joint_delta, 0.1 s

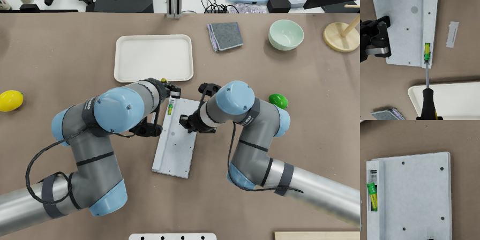R joints 30 -55 84 -60 112 87, 451 -63 25, 7 28 -96, -21 -93 -29, 0. L joints -27 -131 -97 -109 -77 118, 535 22 181, 60 -22 -77, 21 97 -10, 24. Camera 190 -15 789, 36 -1 -93, -1 -100 1

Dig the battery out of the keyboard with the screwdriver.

R498501500499500500501 L499499499500500500476
